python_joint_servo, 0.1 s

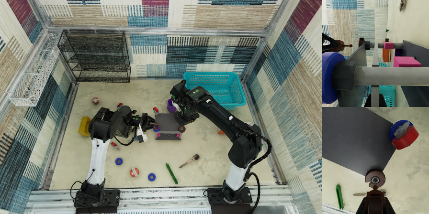R joints 36 103 99 -78 3 11, 298 -96 182, 13 5 -99, 42 -91 1, 19. L joints -17 135 58 78 83 91, 346 24 81, -18 -98 0, 1 0 -100, 6. Camera -168 33 982, 57 -3 -82, -2 -100 1
right.servo_j([0.635, 1.790, 1.733, -1.362, 0.048, 0.197])
right.gripper.move(0.019)
left.servo_j([-0.300, 2.356, 1.009, 1.355, 1.457, 1.587])
left.gripper.move(0.006)

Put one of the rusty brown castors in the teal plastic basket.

right.servo_j([0.638, 1.787, 1.733, -1.361, 0.049, 0.193])
right.gripper.move(0.000)
left.servo_j([-0.304, 2.361, 0.995, 1.342, 1.427, 1.592])
left.gripper.move(0.000)
